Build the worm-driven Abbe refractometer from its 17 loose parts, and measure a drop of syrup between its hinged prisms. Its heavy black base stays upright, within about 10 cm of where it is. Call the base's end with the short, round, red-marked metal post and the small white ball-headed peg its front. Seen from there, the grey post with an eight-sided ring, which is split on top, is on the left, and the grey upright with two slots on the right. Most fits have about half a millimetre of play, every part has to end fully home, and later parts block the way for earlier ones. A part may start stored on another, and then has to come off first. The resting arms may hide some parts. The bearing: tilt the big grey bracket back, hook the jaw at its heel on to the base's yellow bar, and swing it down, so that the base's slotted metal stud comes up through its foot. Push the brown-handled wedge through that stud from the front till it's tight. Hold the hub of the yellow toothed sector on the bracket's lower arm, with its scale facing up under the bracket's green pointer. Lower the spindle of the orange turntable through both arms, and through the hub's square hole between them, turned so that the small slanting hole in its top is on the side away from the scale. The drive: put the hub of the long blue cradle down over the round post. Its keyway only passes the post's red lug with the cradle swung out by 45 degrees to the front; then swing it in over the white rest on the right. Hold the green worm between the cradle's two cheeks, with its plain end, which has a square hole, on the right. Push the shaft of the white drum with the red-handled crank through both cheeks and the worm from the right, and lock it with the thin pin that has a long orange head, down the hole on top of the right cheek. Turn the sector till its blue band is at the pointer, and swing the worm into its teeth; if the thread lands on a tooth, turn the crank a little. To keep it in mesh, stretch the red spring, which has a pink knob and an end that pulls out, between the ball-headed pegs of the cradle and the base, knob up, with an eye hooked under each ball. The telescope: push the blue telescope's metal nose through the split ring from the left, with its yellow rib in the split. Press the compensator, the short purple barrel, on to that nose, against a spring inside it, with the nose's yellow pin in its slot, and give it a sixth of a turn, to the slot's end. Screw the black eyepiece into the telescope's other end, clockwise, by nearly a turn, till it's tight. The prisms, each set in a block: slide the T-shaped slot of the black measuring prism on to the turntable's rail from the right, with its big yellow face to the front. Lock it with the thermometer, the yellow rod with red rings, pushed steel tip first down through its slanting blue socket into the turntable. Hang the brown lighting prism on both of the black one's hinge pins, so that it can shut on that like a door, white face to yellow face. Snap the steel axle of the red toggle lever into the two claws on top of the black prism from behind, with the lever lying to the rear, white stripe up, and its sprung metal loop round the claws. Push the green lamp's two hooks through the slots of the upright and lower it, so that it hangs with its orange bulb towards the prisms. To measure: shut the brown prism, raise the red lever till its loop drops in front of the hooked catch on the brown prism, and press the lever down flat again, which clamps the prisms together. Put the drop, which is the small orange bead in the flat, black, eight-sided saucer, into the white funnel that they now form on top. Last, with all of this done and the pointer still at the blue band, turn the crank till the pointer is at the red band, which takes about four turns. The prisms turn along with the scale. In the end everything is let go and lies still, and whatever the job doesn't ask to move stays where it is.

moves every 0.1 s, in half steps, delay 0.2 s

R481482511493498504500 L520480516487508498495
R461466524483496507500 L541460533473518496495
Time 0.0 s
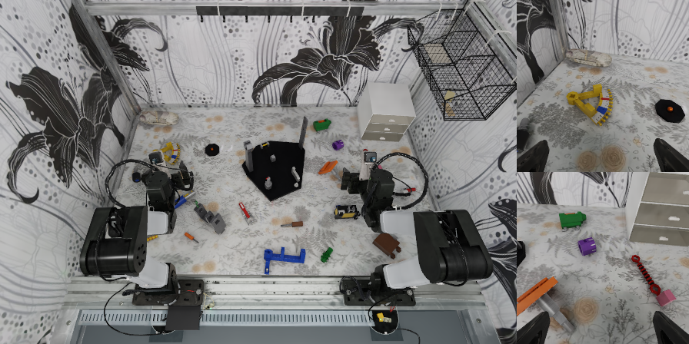C559 R583706377502543590600496499092 L422701379481532593598497521092

R439430526476494511481 L560422527462524493478
R433402518473496513481 L574408503451530493480
R440404482465500510474 L573432449439530492471
R451422452456502508483 L564460413430528493481
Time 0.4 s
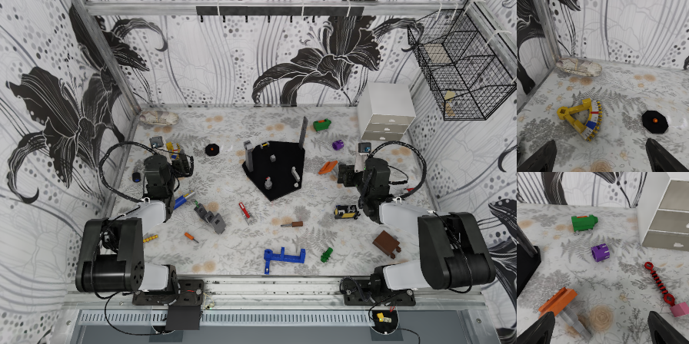C559 R574696383495549587600501505074 L428684386490537592599496513068

R463438424453504505476 L553480384429524495473
R476440410454504503483 L548480371434524495482
R487440400459506500480 L542478368443520497488
R494436396462506498488 L535474367451518497500
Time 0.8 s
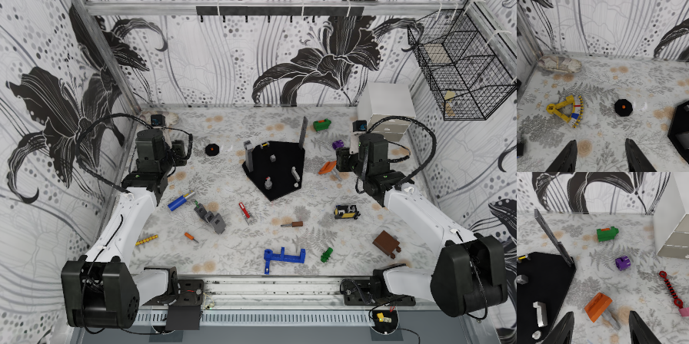C559 R565679378490561579600506507042 L437671377502557582600494502033

R503442396469506497494 L528478376458516498500
R509448399470506496500 L522480386462514498500
R516456405475506496500 L517486397470514498500
R517460411479506495500 L516486407474512498500
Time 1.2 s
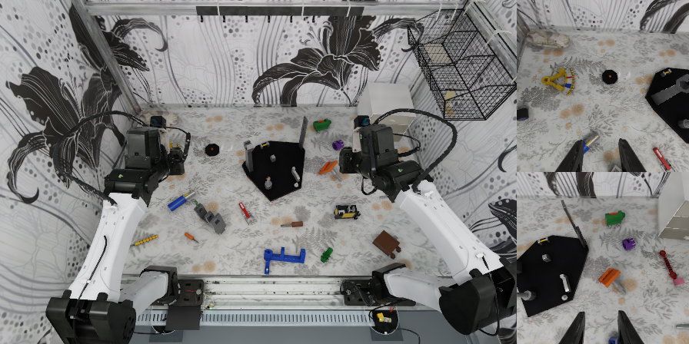C559 R562668365490571570599508507031 L441664361508570571600492497030

R519464421482504496500 L514492433481510499500
R520464428485504494500 L511496458486508499500
R516474450491504496500 L507500476491506500500
R511484466494504497500 L507498483494506501500
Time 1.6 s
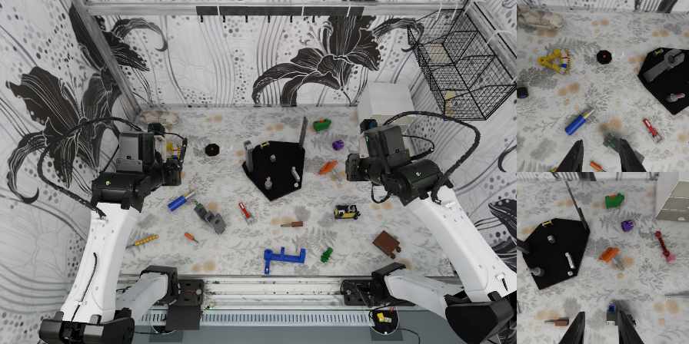C559 R564662354491577563600507506031 L442662351511576564599491494030

R510490481 L505494488
R508488489 L506492490
R506484494 L505492493
R505484497 L506490494
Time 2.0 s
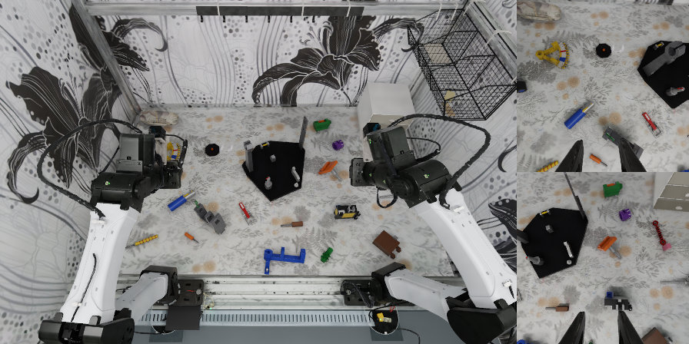C559 R564662350492580559600507505031 L442663350511578562599491494030

R504482498504504500500 L506490494
R504482498504504500500 L506490494
R504482498506504499500 L506490494
R504482498506502499500 L506490494
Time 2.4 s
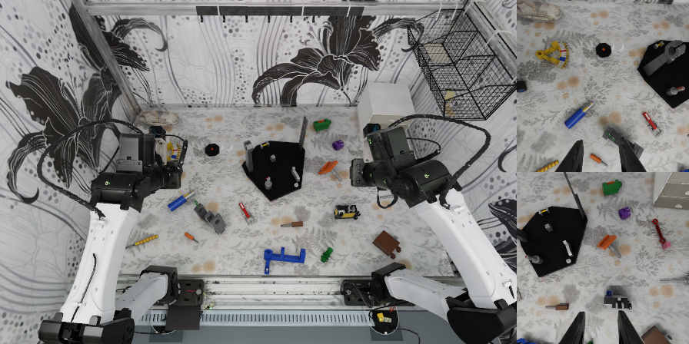C559 R564662350492580559600507505031 L442663350511578562599491494030

R504482498 L506494494
R506482499504502500500 L504496495
R506482499504502500500 L504496495
R504482500506502499500 L504496495
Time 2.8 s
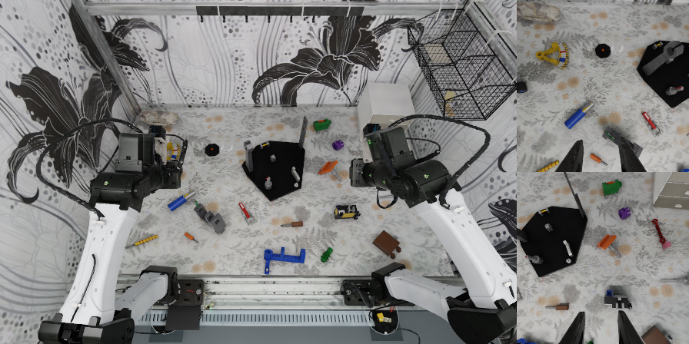C559 R564662350492580559600506505031 L442662350511578562599491493030

R504482498 L504496495
R506482499504502500500 L504496495
R506482499 L504496495
R504482500506502499500 L504496495
R504482498 L504496498
R504482500504502500500 L502496499
R506482499
R506482499506502499500
R504482498506502499500
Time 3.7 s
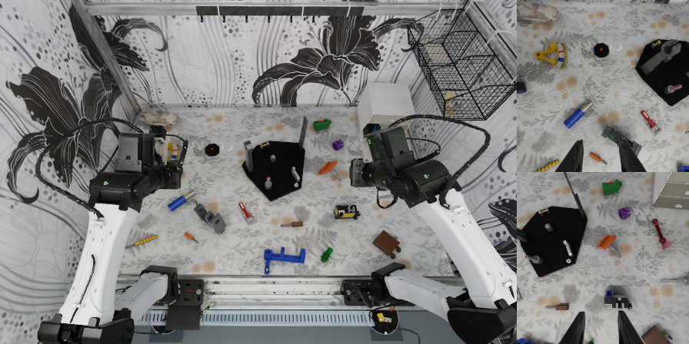C559 R564662350492580559600506505031 L443661349512578562599491492030

R499462494507500501500 L506478481499498498500
R494442489507498501500 L510454465
R477454529513494502500 L530456488497480506500
R461484567514490504500 L540474519491460516500
R453526598514486504500 L546520559492446523500
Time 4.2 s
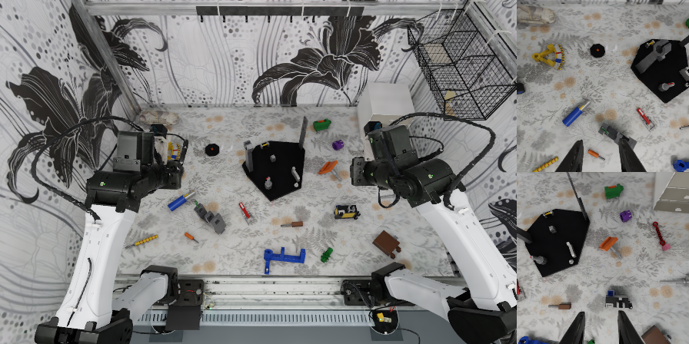C559 R563656350490578562599508507031 L447654347514576563599491489030

R444536615519482506500 L534554591496434527500
R446538618524478507500 L532570592510432527500
R446532623530476509500 L541552592529438523500
R450536625533474510500 L553540585545444519500
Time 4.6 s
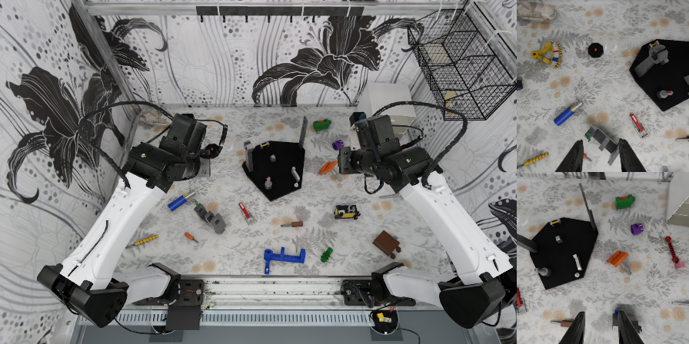C559 R556665364486577562599508513031 L460662357494583556600504505030

R452542624534474509500 L561544583551450518500
R458546619538474507500 L569552572554456516500
R459546613540472506500 L572556561558460514500
R466542605541474505500 L571562546560466510504
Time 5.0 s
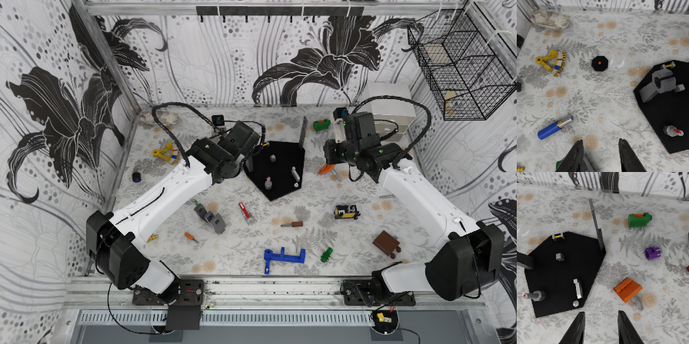C559 R551678381478571567597508524031 L475672368475571566597512523030

R469536599541474505500 L570566537562470509500
R473530585540476506500 L561566528563476507500
R476524577539478504500 L554564523561480503500
R476516568533482502500 L533562523556482502500
